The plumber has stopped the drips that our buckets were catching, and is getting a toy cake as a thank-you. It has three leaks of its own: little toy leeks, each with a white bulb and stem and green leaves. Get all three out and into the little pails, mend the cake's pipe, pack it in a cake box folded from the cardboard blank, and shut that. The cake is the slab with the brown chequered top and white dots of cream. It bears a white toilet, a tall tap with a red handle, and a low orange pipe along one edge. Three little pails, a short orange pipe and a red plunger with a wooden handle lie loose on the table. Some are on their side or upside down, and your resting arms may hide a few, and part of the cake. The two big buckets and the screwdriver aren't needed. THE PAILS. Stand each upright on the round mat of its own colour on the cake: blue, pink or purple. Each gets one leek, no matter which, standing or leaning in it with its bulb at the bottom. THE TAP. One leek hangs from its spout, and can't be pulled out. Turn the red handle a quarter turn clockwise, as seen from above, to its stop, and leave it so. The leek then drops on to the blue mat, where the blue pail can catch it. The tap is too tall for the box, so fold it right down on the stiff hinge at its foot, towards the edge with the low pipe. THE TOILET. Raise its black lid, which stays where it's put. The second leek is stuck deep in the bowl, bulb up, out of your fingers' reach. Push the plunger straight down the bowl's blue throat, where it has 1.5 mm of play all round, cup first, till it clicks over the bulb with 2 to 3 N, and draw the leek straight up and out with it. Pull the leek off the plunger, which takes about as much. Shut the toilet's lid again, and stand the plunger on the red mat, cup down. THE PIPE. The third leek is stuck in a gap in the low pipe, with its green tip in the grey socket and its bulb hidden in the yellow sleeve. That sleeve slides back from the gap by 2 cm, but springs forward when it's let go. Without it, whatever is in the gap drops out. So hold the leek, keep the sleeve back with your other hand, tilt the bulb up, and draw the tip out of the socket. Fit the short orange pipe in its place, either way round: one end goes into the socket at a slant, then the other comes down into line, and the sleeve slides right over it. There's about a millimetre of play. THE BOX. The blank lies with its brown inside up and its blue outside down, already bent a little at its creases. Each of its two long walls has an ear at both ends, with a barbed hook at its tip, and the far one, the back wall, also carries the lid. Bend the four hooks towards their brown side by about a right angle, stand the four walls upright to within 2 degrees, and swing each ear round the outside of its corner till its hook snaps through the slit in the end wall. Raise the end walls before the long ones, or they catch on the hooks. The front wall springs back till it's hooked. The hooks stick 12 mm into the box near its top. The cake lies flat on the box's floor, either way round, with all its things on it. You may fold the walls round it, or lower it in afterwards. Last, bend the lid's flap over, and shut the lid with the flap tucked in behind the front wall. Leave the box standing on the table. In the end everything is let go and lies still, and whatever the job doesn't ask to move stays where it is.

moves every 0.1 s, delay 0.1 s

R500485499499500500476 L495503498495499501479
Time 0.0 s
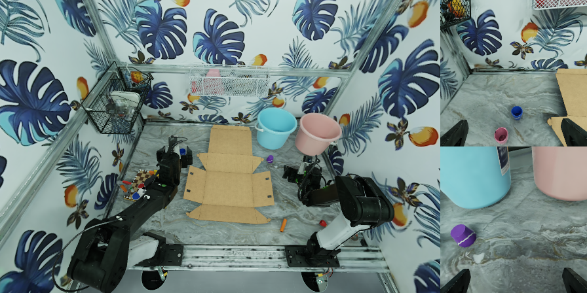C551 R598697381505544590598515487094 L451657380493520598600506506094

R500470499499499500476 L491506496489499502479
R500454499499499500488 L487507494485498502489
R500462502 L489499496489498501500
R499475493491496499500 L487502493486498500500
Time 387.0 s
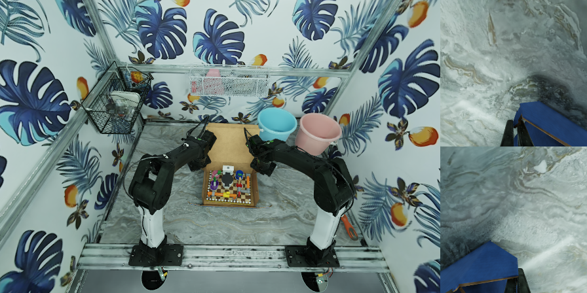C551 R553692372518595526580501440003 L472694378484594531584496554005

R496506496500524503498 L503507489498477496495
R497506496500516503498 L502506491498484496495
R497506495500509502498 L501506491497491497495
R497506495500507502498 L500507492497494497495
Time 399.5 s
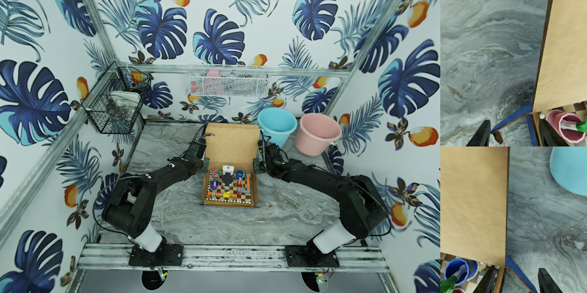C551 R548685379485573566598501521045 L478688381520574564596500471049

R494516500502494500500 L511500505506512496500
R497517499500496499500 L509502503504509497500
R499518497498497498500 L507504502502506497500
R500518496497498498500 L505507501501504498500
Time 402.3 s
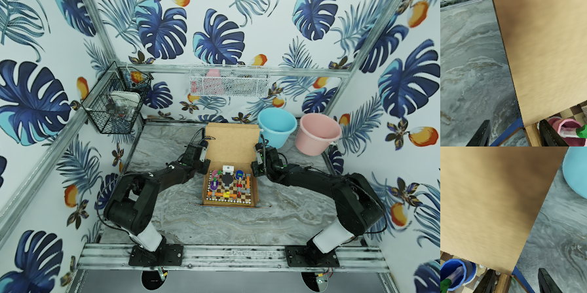C551 R546689380481571567596500527045 L481690384529568567592499461049

R500502498 L500505496
R500502498 L500505496
R501502498 L500505496
R501502498 L500505496
R501502498 L500505496
R500502498 L500504496
R500502498 L500505496
R501502498 L500504497
R500502498498500500495 L501505496498501501495
R498502497498500500495 L501505496497501501495
R498502497498502500495 L501505496497501501495
R499502497497504500500 L501505496
R498502496497506500500 L501505495497498501500
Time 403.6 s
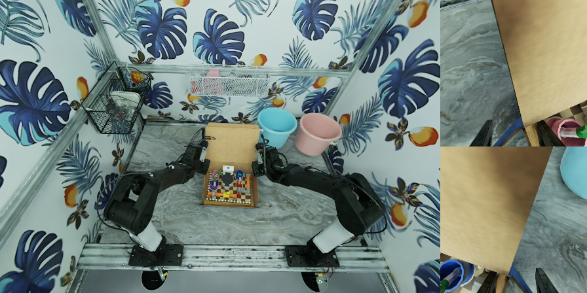C551 R547689380482571568597499526039 L481690384530568567592499460044

R497502496496507500500 L501505495497496502500
R497502496496508500495 L500504495496493502495
R497502496496508500495 L499505495496490502495
R497502496496508500495 L498504495496489502494
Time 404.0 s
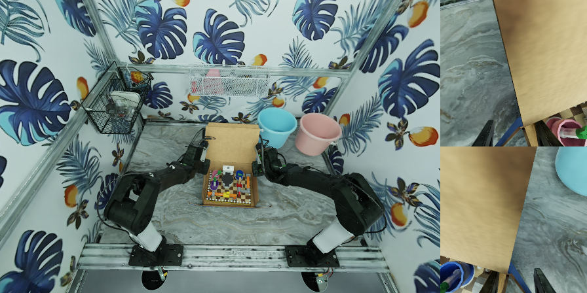C551 R547689380487572568598499520035 L481690384527569567593499463041

R496502496496507500500 L498504495496488501500
R496502497496507500500 L499504495496489501494
R495502496497507501500 L499504495496490501500
R495502496497508501495 L499504496496490502494
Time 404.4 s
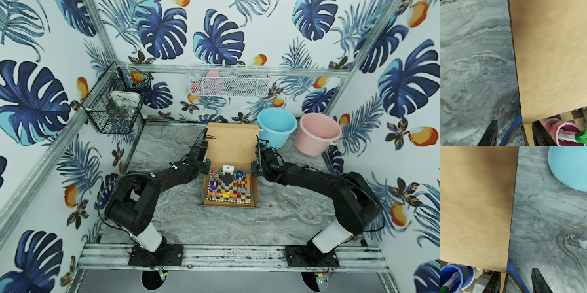C551 R547689379492573568599499513032 L481690383520570568596499473033

R495502496496508501495 L500504495496489502500
R495502497496507501494 L500504496496489502494
R494501497497507501500 L500503496496490501500
R493501497497507501500 L499501497497490501494
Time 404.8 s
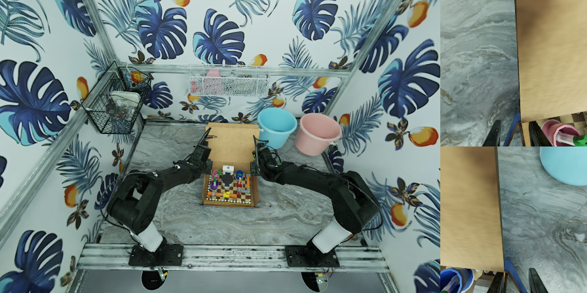C551 R548689379497574567600498506026 L481691382514573567598499480028

R492501497497507501500 L499498498498489501500
R492501497497507501500 L501494500500488501500
R491501497498507502500 L502488505504487500500
R490501498498505502500 L503484508506489499500
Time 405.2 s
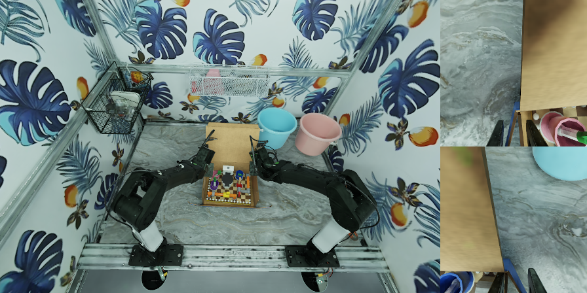C551 R548689379503575567600498498025 L481695379507578562599499489023

R488501498498503502500 L505484508506492499500
R487501498 L506484509506495499500
R487501498 L508484509506497499500
R487500499 L507484509506498498500
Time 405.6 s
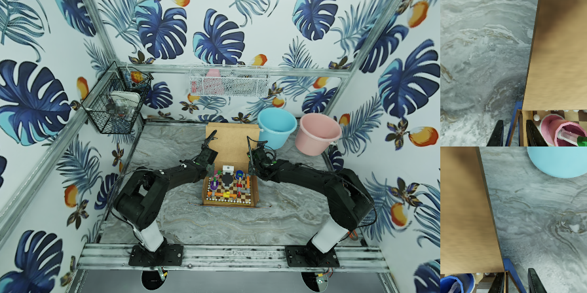C551 R547689379506575566600497494025 L481695378503578563600500495023

R487501499499499503500 L507484509506499498500
R487501499499498503500 L508484509506499498500
R487501499499498503500 L508484509506499498500
R487501499499498503500 L507484509506499498500
R487500499499498503500 L507484509506499498500
R487501499499498503500 L507484509506499498500
R487501499499498502500 L507484509506499498500
R487501499499498503500 L508484509506499498500
R487500499499498503500 L507484509506499498500
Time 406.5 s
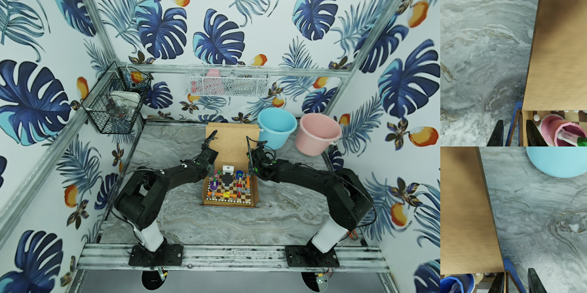C551 R547689379507575566600497493025 L482695379503578563600500495023

R487501499499498503500 L506486508506499498500
R487501499499498503500 L503488508505499499500
R487501499499498503500 L503488508505499499500
R487501499499498503500 L503488508505499498500
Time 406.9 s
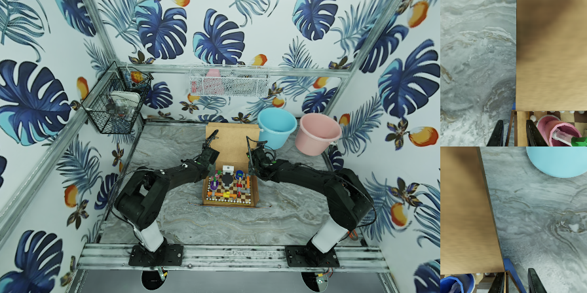C551 R547689379507575566600497493025 L482694379503577563600500495023

R487500499499498503500 L503488508505499498500
R488501499499498502500 L503489508505499498500
R492500499 L503489508505499498500
R495500500 L503489508505499498500
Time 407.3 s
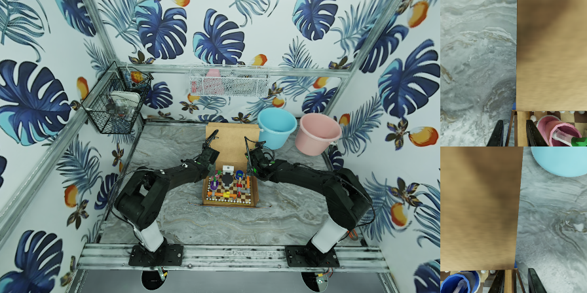C551 R545689378505575566600497495025 L482694379503577563600500495023

R496499500 L503489507505499498500
R496499500 L503489507505499498500
R496499500 L503489507505499499500
R496499500 L503489507505499499500
R496499500 L503489507504499498500
R496499500 L503489507504500498500
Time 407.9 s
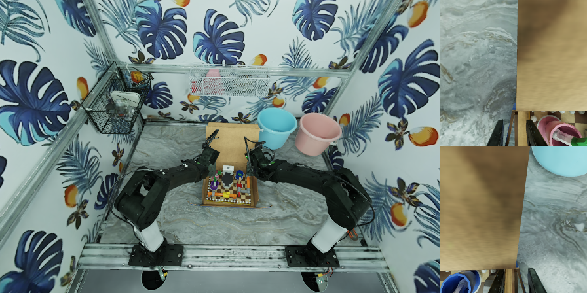C551 R545689378505575566600497495025 L482694379502577564600501496023

R496499500 L503489507504500498500
R497499500 L503489507504500498500
L503489507504500498500
L503489507504500498500
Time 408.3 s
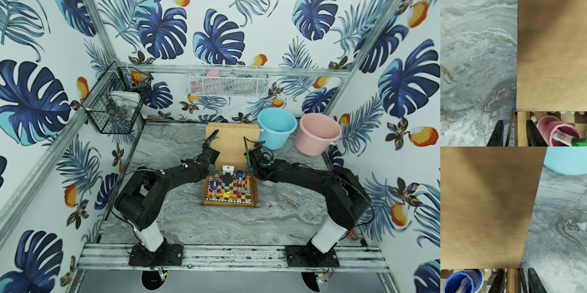C551 R544690378505576565600498495025 L482694379502577564600500496023

L503490507504500498500
L502492505503500499500
L502493504503500499500
L502493504503500499500
L502494504503500499500
L502494504503500499500
L499493504503500499500
L496493505503500499500
L495493505504500499500
L496493504504500498500
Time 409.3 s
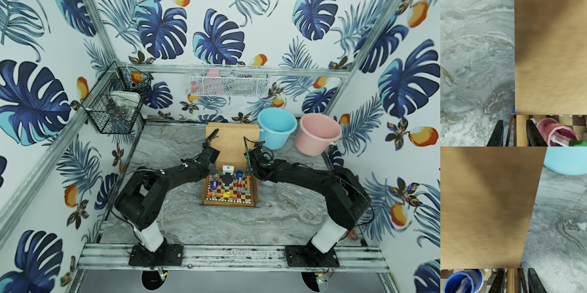C551 R544690378504576565600498495025 L483693380502576565600500496023

L496493503503500498500
L496495501
L496496500
L496497498
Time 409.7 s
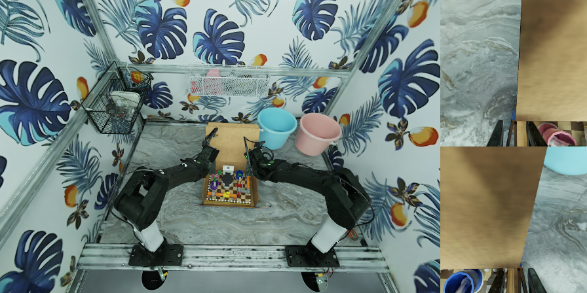C551 R544690378504576565600498495025 L483692381503575567600499496023

L496498498
L496498498
L496498498
L496498498
L496498498
L496499497
L497502497
